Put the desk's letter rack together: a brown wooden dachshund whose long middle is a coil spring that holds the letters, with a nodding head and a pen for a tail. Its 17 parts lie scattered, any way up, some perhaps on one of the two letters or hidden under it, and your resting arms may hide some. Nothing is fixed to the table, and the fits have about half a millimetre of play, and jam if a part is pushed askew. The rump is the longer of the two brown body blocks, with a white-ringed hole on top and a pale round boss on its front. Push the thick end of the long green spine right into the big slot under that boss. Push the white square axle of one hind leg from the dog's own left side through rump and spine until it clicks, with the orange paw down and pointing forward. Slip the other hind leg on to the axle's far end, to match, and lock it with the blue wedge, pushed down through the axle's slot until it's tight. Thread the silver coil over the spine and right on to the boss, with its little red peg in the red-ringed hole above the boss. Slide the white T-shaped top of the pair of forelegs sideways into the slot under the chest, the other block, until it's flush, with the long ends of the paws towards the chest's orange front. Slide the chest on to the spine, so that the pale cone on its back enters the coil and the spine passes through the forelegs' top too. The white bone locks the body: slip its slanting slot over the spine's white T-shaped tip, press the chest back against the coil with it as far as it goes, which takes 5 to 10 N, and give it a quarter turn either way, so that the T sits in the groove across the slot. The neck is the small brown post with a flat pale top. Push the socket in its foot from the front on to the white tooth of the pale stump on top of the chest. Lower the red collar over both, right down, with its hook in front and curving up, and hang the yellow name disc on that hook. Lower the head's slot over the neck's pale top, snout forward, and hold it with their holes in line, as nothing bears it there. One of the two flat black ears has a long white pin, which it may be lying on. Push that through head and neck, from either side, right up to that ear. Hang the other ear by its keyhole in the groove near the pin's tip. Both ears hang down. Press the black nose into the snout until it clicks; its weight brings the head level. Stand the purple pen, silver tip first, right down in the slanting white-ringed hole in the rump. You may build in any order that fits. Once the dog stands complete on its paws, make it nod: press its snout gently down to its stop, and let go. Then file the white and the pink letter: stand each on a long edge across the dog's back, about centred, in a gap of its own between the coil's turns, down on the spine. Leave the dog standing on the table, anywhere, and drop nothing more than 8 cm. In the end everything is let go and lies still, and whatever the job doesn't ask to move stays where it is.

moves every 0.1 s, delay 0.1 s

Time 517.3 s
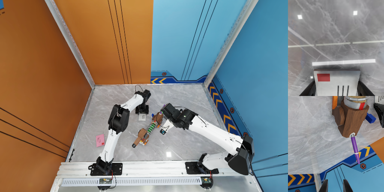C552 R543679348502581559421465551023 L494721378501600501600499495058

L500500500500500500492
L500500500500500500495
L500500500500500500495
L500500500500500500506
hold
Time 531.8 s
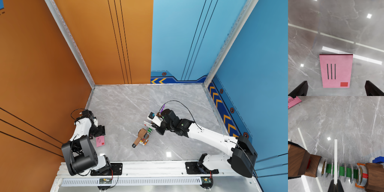C552 R511688336436570532544500590004 L415712327500600501596500529083

R501513501
R500512501
R499510502
R498506503
R498504503
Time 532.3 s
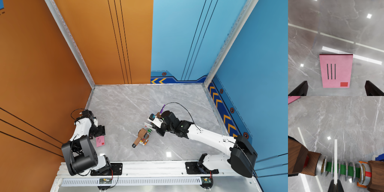C552 R512691335436570532544499590004 L415712327500600501596500529083

R499504502
R500504501
R500505501
R500504501
R500503501
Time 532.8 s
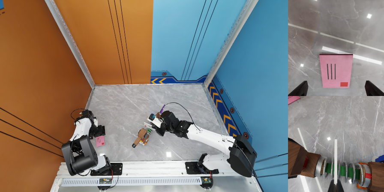C552 R511692336436570532544499590004 L415712327500600501596500529083

hold
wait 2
R500502500
R500505500
R500507500
R500507500
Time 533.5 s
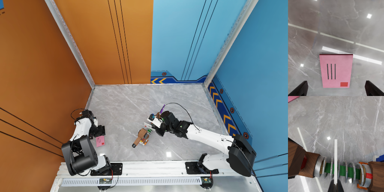C552 R512693336436570532544499590004 L415712327500600501596500529083

R499507500
R499507501
R499509501
R499512501
R499513501
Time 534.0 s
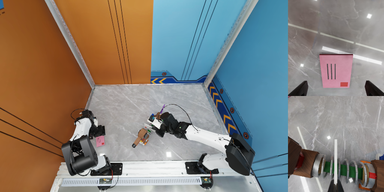C552 R512698336437571532544500590004 L415712327500600501596500529083

R498513501
R498509501
R497506502
R498503501
R499503501
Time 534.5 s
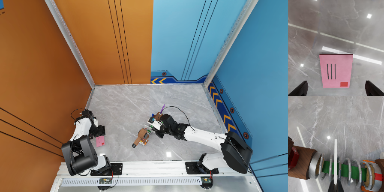C552 R512701336436570532544499590004 L415712327500600501596500529083

R500503499
R500503499
R501503499
R501503499
R501503499
R501503499
R501503499
R501503498
R501503498
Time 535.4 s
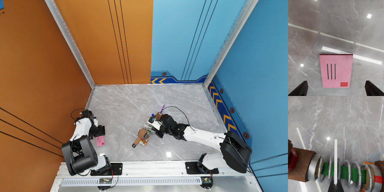C552 R511701336436569533544499590004 L415712327500600501596500529083

R501503498
R501503498
R502503498
R501503499
R501503498499500499514
R502503498499500499513
R501501499499500499508
R499495502
R498492504
R497492504
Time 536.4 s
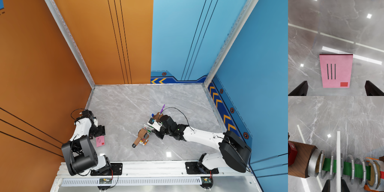C552 R512704335438572531544500590017 L415712327500600501596500529083

R497492504 L500504500
R497492504 L500509500
R497492504 L500513500
R497492503 L499516501
R498494502 L499516502
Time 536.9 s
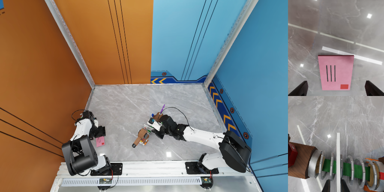C552 R512704335437572531544500590017 L415714327500600501596500529083

R499496501 L499516503
R500497501 L499515503
R499497500 L498513503
R499497500 L499511502
R499498500 L499510502
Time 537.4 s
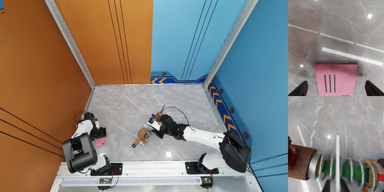C552 R511703336437571531544500590017 L415719327500600501596500529083

R500498501 L499507502
L499506501
L500504501
L500504500
L500504499
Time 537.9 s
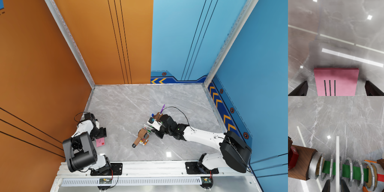C552 R511703336437571532544500590017 L415721327499600502596500529083

L500504499
L501503499
hold
hold
L500501499499500499495
